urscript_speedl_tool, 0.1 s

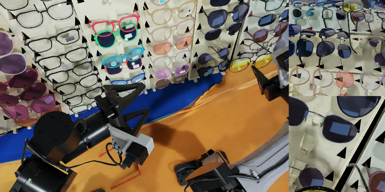R 329 486 278, -28 30 91, 83 -40 39, 61. L -5 422 145, 82 13 56, 12 91 -39, 80. Camera 801, 0 94 35, 100 0 0

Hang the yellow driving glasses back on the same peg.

speedl(in_tool([-0.015, 0.009, 0.034, 0.04, 0.04, 0.02]), a=5) # right
rq_move(105) # right
speedl(in_tool([-0.038, 0.005, -0.120, 0.07, -0.24, 0.02]), a=5) # left
rq_move(32) # left
